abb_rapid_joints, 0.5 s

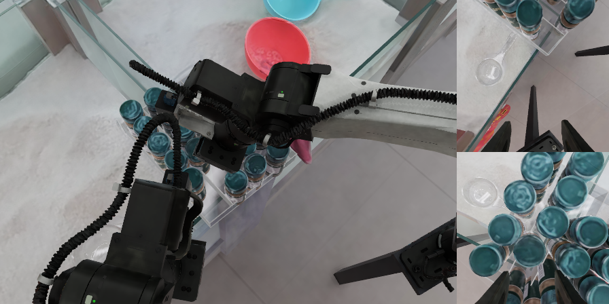R joints 44 111 96 -50 1 1, 337 14 138, 31 29 -91, 69 -73 0, 47. L joints -41 74 72 -72 -1 -3, 197 141 189, 22 -17 -96, -61 -79 0, 51. Camera 101 103 771, 31 -16 -94, -47 -88 0
T_ROB_R: MoveAbsJ [44.1,110.7,95.9,-50.3,0.7,0.7], vmax, fine, tool0;
T_ROB_R: g_MoveTo 47.1;
T_ROB_L: MoveAbsJ [-41.2,73.7,72.1,-72.2,-1.2,-3.4], vmax, fine, tool0;
T_ROB_L: g_MoveTo 51.3;

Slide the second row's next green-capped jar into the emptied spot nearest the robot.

T_ROB_R: MoveAbsJ [43.9,101.4,95.2,-55.9,0.3,0.8], vmax, fine, tool0;
T_ROB_R: g_MoveTo 46.0;
T_ROB_L: g_MoveTo 51.9;
